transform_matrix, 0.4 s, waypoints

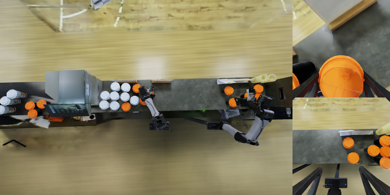R 270 -354 328, 48 0 -88, 1 -100 1, 92. L 348 416 82, 32 -23 -92, -55 -83 2, 87. Camera 197 450 1398, 8 0 -100, 0 -100 0
right matrix: 0.876 0.012 0.482 0.270 0.015 -1.000 -0.002 -0.354 0.482 0.009 -0.876 0.328; gripper: 0.092
left matrix: 0.771 -0.552 0.319 0.348 -0.500 -0.834 -0.234 0.416 0.395 0.021 -0.918 0.082; gripper: 0.087

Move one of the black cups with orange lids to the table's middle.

right matrix: 0.876 0.012 0.483 0.270 0.015 -1.000 -0.002 -0.354 0.482 0.009 -0.876 0.328
left matrix: 0.770 -0.550 0.324 0.346 -0.498 -0.835 -0.234 0.399 0.399 0.019 -0.917 0.133; gripper: 0.085
